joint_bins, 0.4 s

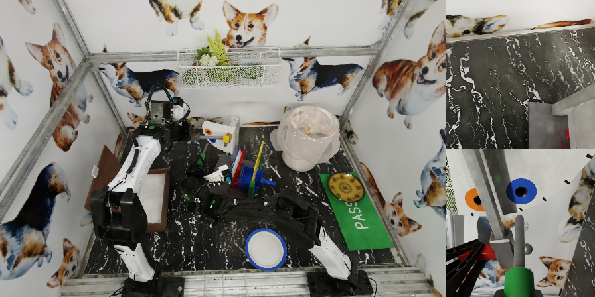R joints 66 130 96 31 68 87, 375 146 218, 100 -4 -5, -5 -13 -99, 18. L joints -8 102 95 -34 18 -5, 486 187 264, 66 -40 -63, -31 -91 26, 15. Camera -128 69 894, 63 -1 -77, -3 -100 -1

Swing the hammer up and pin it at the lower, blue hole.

126 127 127 129 128 128 0 128 128 128 128 128 128 0
